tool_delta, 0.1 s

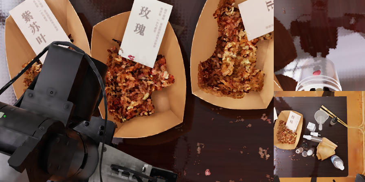R 216 433 90, 1 88 47, 100 1 -3, 92. L -229 706 63, -1 100 0, -28 -1 -96, 10. Camera 752, -24 95 21, 97 25 0

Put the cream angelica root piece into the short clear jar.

R500500500 L501500502499500500496
